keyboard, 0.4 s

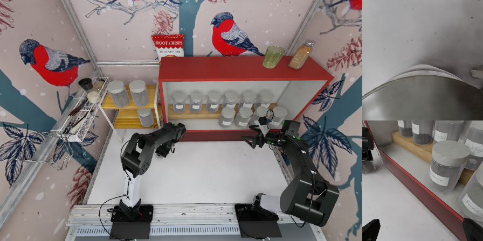R 352 641 459, -69 39 61, 67 1 75, 91. L -125 817 459, -47 87 14, 31 1 95, 80. Camera 883, 0 76 65, 100 0 0

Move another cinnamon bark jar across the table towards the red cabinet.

L> f1 x5
